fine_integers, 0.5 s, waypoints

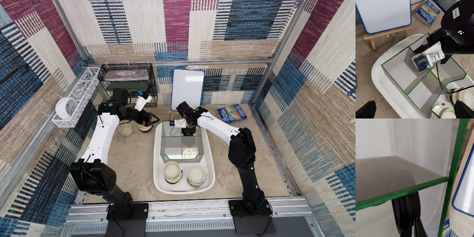R 431 -28 140, 47 1 -88, 88 -3 47, 0. L 369 174 307, 36 -68 -63, -68 -66 32, 92. Camera -138 43 891, 64 0 -77, -3 -100 -2
43117,-2754,13996,19770,19250,5088,0,36871,17366,30670,22768,-7761,8299,9196

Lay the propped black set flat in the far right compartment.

39201,-2907,13208,20044,19411,4452,0,36884,17368,30645,22774,-7755,8282,9240
